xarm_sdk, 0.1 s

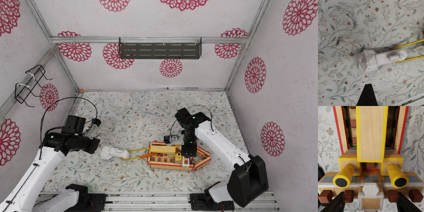R 209 -189 143, 1 4 -100, 100 -8 1, 77. L 222 248 176, 40 -16 -90, -38 -92 0, 0. Camera -130 -65 890, 63 1 -77, 0 -100 -1
right.set_servo_cartesian([208.5, -189.4, 143.3, 179.5, -2.4, 85.2])
right.set_gripper_position(716)
left.set_servo_cartesian([221.5, 248.4, 175.7, -179.8, -25.8, -22.5])
left.set_gripper_position(0)

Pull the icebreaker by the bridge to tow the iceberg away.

right.set_servo_cartesian([192.3, -237.6, 149.4, 179.9, 0.6, 86.8])
right.set_gripper_position(335)
left.set_servo_cartesian([221.8, 248.3, 175.8, -179.8, -25.8, -22.5])
